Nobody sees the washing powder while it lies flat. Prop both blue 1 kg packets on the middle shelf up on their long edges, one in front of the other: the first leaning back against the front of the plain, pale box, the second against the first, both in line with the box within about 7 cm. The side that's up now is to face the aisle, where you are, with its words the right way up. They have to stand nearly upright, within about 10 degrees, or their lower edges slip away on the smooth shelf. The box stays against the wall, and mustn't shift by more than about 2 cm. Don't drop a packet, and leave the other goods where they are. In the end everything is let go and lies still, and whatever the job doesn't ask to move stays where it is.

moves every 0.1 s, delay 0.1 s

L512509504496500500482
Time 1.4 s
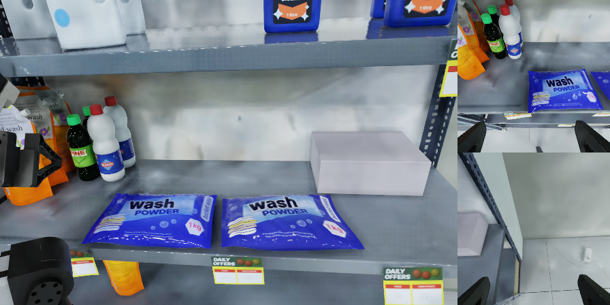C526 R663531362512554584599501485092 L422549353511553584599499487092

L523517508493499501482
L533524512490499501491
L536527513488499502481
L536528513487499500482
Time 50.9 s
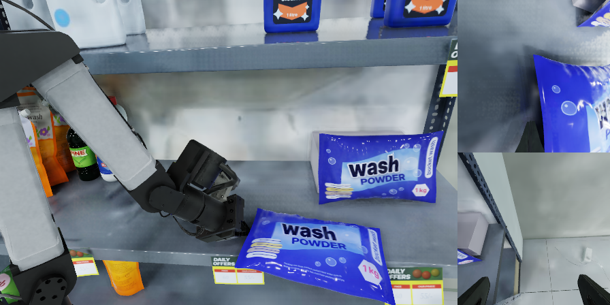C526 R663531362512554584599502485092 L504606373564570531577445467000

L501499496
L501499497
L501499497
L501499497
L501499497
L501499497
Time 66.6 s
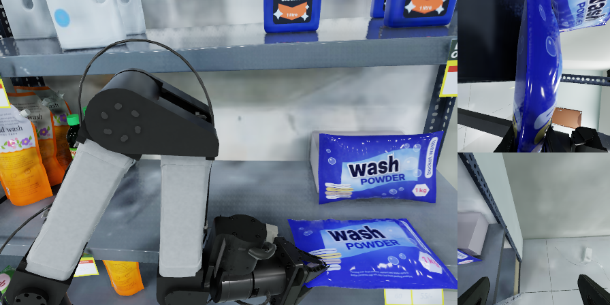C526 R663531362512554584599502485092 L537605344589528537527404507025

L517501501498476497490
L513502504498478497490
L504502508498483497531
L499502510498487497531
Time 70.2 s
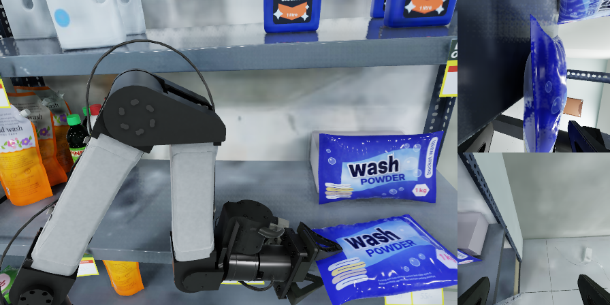C526 R663531362512554584599502485092 L539607350593530521530405506077

hold
L507495500500502499500
L513491499500505498500
L518488499501507496488
L520485498501509495488
L514490496501507496460
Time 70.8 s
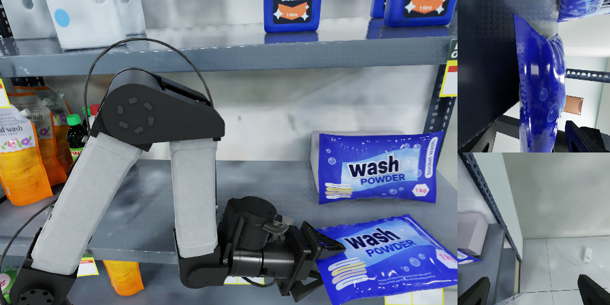C526 R663531362512554584599502485092 L542606350594530518530405506069

L509493496501505497460
L507494496501503498460
L506497497501503499464
L506496497501503498467
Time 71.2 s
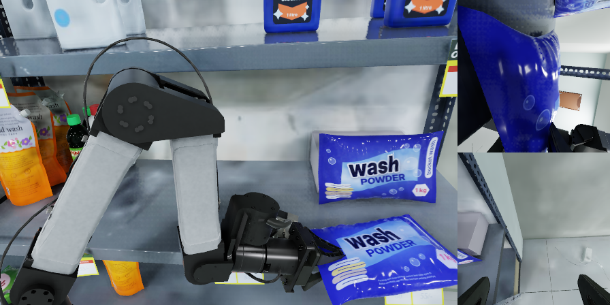C526 R663531362512554584599502485092 L543605350594529515529404505033

L506496497501503498468
L506497497501503498468
L506491497501503496490
L506485497501502494490
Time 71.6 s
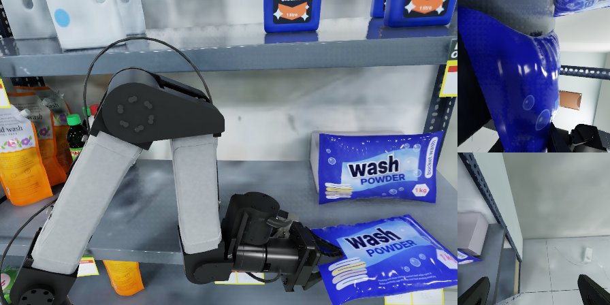C526 R663531362512554584599502485092 L543605350595529515529404504032

L506478497502502491490
L506469497503502488490
L506461500504502486490
L506454502506502484490
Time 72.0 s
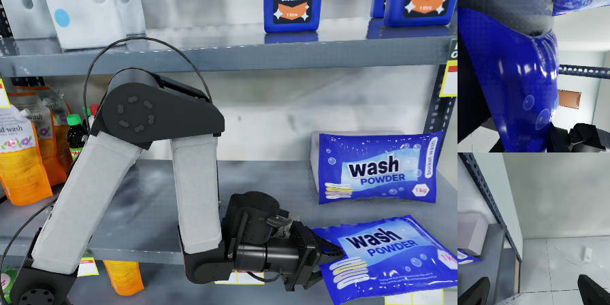C526 R663531362512554584599502485092 L544604350595528514528404504031

L506457502506502485490
L506459503505501486490
L506460503505500487490
L506460503505500487490
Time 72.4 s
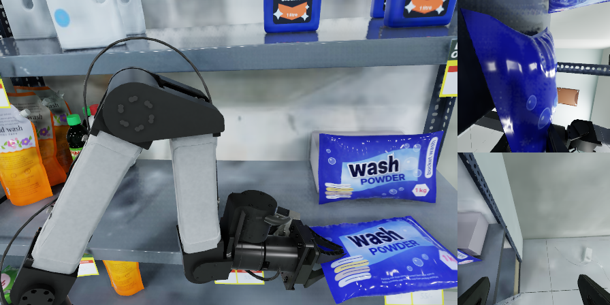C526 R663531362512554584599502485092 L544603350596526513526403503029

L506460503505500487490
L506460503505500487490
L506462503504500488490
L506466503503499489490
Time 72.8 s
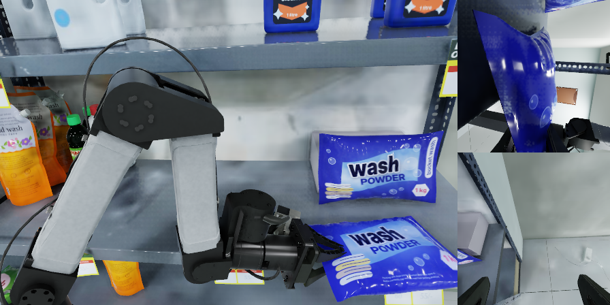C526 R663531362512554584599502485092 L544601349597523512523403501028

L505472503503499491490
L504481503502499494490
L502489503501499497490
L502494503
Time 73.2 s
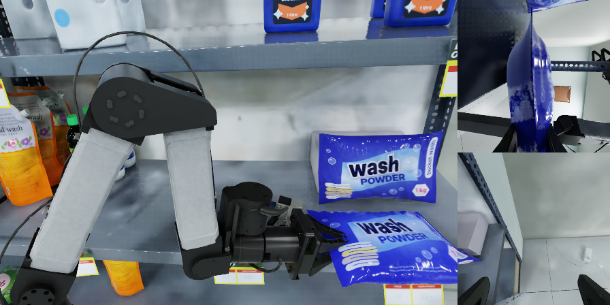C526 R663531362512554584599502485092 L545595350598516512516401499026

L501497502
L501499502
L501499502
L501499502
L501499502
L501499501
L502499501
L502499500
L502499500
L502499500
L502499500
L505494507508501498490
L509489514516501497490
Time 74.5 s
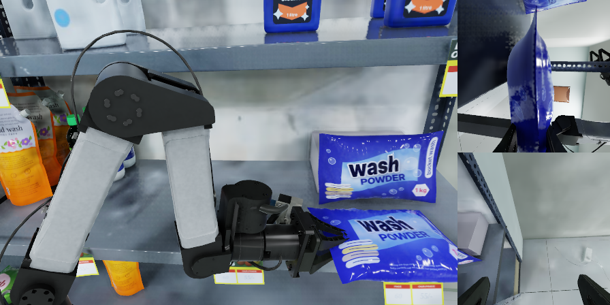C526 R663531362512554584599502485092 L545594350598515513516401498026

L511488520523502497490
L511490523527503498490
L511498520528504501490
L510507517528505503490
